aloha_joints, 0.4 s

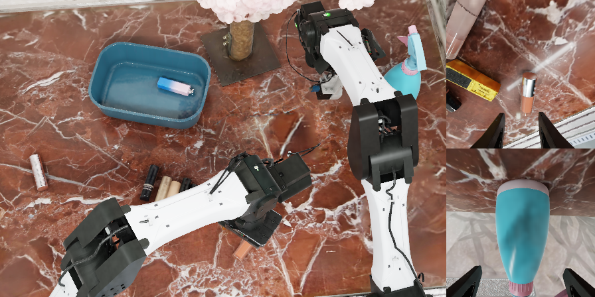R joints 9 137 121 -82 54 -80, 455 -371 116, 4 -81 -58, 100 5 -1, 87. L joints -64 123 102 -70 1 -25, 174 -66 66, -1 2 -100, -63 -77 0, 41. Camera -128 3 1149, 40 -3 -92, -9 -100 0
[-1.118, 2.155, 1.785, -1.226, 0.010, -0.440, 0.43, 0.157, 2.391, 2.103, -1.431, 0.948, -1.393, 0.91]

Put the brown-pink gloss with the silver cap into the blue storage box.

[-1.129, 2.159, 1.739, -1.176, 0.010, -0.401, 0.44, 0.157, 2.391, 2.103, -1.431, 0.948, -1.393, 0.92]
